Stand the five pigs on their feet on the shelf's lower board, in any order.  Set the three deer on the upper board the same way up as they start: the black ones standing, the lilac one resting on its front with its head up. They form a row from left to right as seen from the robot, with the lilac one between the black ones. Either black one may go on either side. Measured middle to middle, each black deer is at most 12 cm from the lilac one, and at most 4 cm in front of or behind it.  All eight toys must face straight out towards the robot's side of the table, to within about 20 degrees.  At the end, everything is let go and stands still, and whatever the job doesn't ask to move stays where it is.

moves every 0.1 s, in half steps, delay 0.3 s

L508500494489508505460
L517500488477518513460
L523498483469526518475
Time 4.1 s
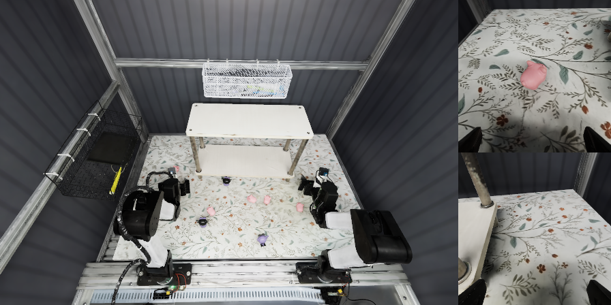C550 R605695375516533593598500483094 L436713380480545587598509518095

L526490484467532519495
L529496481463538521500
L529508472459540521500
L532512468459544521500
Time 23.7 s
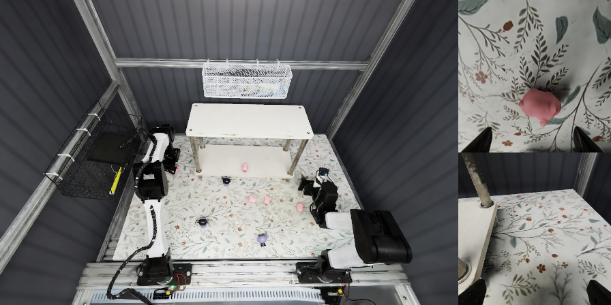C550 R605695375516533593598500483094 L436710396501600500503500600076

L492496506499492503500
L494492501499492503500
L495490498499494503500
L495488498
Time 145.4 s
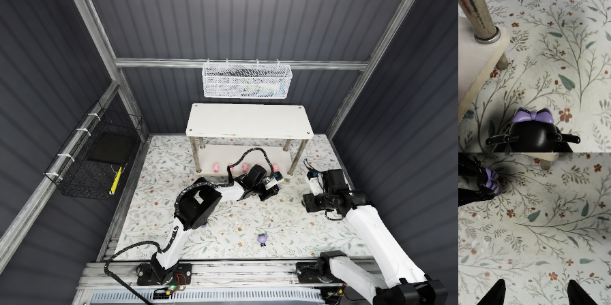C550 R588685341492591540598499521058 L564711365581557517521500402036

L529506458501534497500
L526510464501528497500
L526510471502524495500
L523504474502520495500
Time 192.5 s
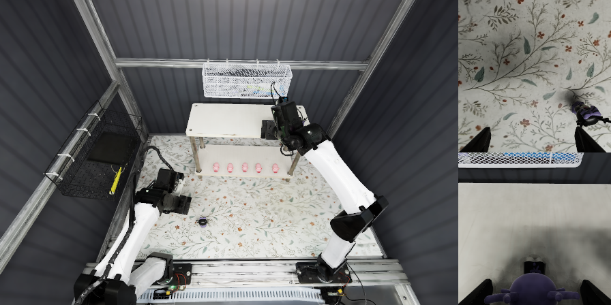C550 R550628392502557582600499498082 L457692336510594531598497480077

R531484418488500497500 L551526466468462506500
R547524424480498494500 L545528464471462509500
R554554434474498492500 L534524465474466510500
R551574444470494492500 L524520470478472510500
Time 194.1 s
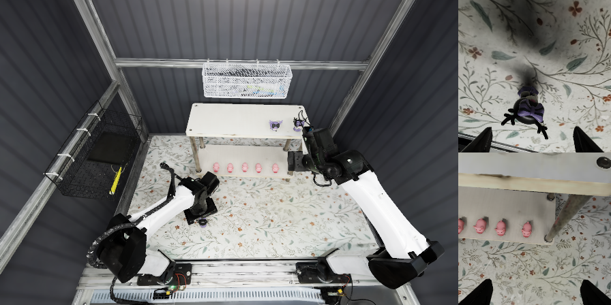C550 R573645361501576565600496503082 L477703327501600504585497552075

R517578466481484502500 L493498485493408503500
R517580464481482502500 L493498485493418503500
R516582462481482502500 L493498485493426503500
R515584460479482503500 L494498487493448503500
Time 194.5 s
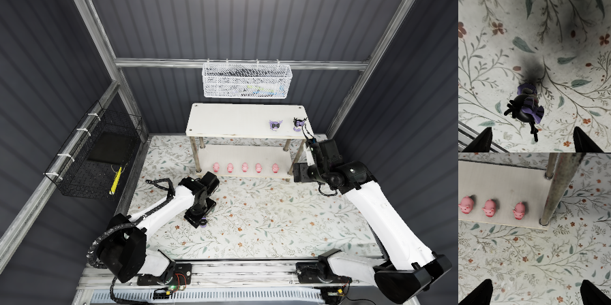C550 R578655356499581559600496507082 L478703327501600503552497585075

R512584459481482502500 L493498485494468505500
R512584459481482502500 L493498485494484505500
R504562470484484503500 L494498487494490505500
R501554473486486504500 L493498485494494505500
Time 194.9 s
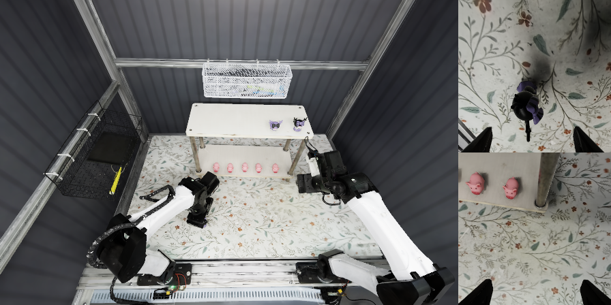C550 R584667351498585553599495510082 L478703327501600503527497596075

R500550476486486504500 L494498487494496505500
R502556471485488505500 L492498486494498505500
R500550471485488505500 L492500488494500505500
R497544475486488504500 L493500490495500504500
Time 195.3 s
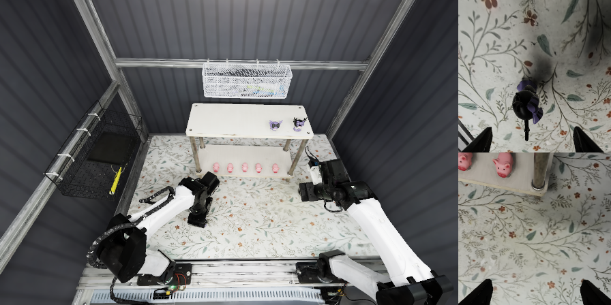C550 R587675347497587549599495514082 L478702327501600502523498597075

R496540477488488503500 L496500495
R495536478488490503500
R495534480489492505500
R494530481489492505500
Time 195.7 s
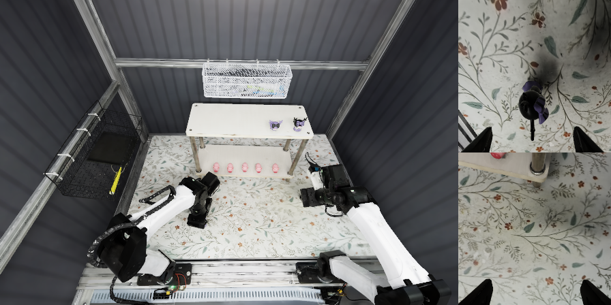C550 R588679344497589546599495516082 L478702325499600500522501598075

R494530481487492506500
R494532481487492506500
R494530481487492506500
R492528482489494505500
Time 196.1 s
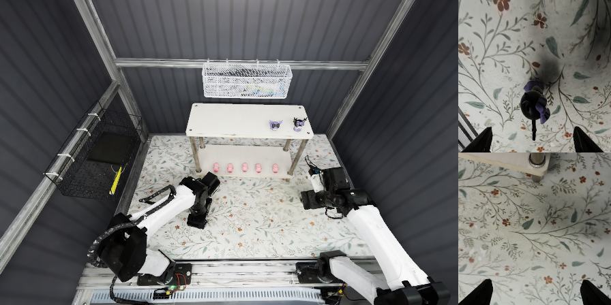C550 R589681343496589545598495517082 L478702325499600499522501598075

R488522483489494505500
R489520485489494505500
R489520485489494505500
R489520485489494505500
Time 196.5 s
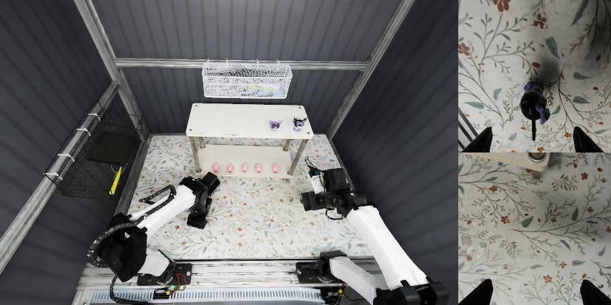C550 R590683343496589545598495518082 L478702325498600499522501598075

R491520484489494505500
R494516487491496504500
R496512491492498501500
R499506494
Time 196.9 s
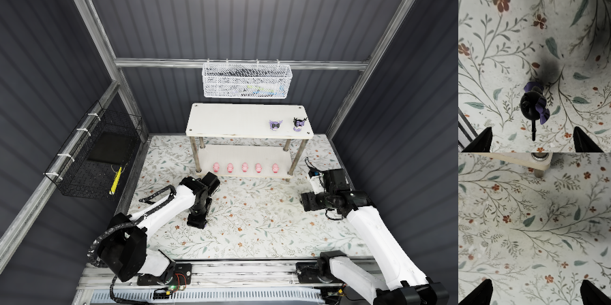C550 R589684342494590543598497519082 L478702325498600500522501598075

R502504495
R501500497
hold
hold
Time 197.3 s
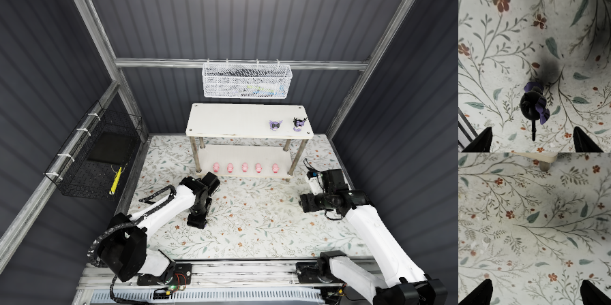C550 R588685341493591540598499521082 L478702325498600500522501598075

hold
hold
L502512499499504498500
L503524501500508500500
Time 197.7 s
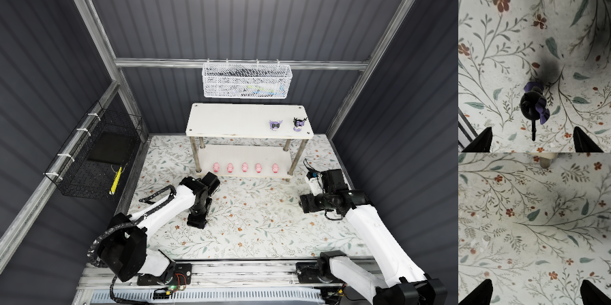C550 R588686341493592539598499521082 L478702325498600500522501597075

L503540501500510500500
L501554497500512500500
L500556496500510500500
L502552499501508497500
L503542503501506497500
L503536503
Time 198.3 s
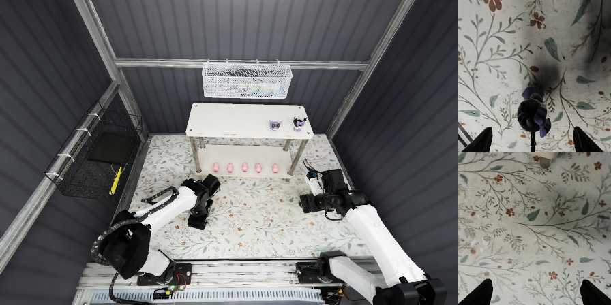C550 R588686341493592539598499521082 L477708325498600499526502597075

L503528501
L501522497
L499516494499502498494
L499514492500502500494
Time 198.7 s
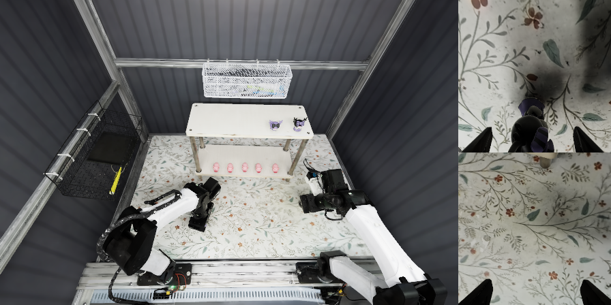C550 R588686341493592539598499521082 L478713326498600500528501596075

L499512492498502501489
L496510491498502501489
L496510491498502501489
L497510493498502501489
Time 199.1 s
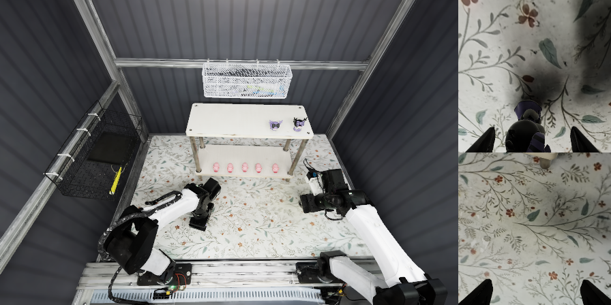C550 R588685341493592540598499521082 L478714326499600500528500596066

L500504496500502500489
L502502499499500498489
L502500499500500500489
L501500497500500500489
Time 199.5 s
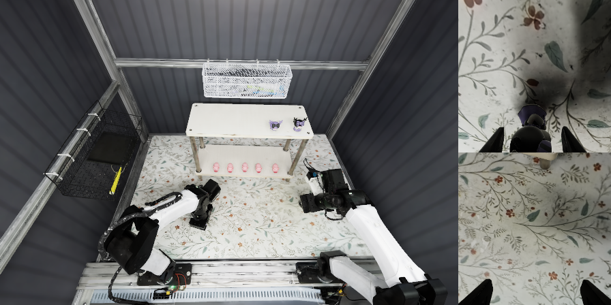C550 R588685341493592540598499521082 L478715325498600500528501596051

L501500497500500500489
L499500498500500500489
L499500498500500500489
L499500498500500500494
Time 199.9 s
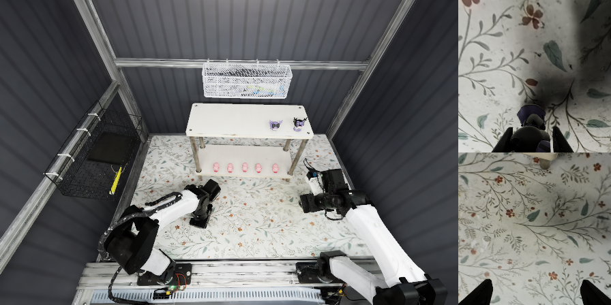C550 R588685341493592540598499521082 L478715326498600500528501596036

L499500498500500500494
L499488498500500500494
L499478498500500500504
L499472498
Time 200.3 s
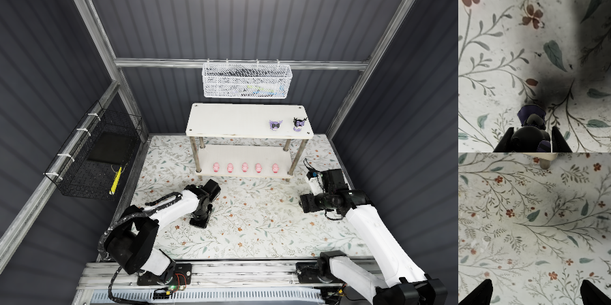C550 R588685341493592540598499521082 L478715326498600500528501596035

L500468500
L503470503501528497500
L505474506501556497500
L504478505501594497500
L505480506501620497500
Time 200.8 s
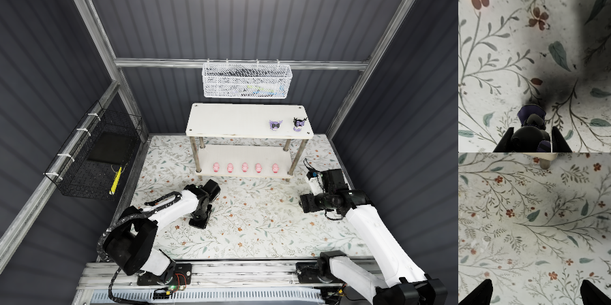C550 R588685341493592540598499521082 L477713325498600499531502595035

L505480506501638497500
L506480508501648497500
L506480508501652497500
L507480510501656497500
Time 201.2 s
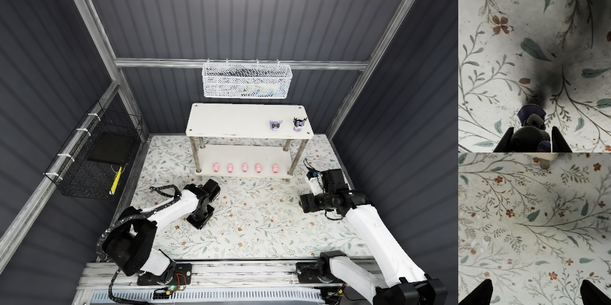C550 R588685341493592540598499521082 L476713324497600499572502569035

L507482510503642497500
L507482510502628495500
L508488512503586497500
L508494512503552497500
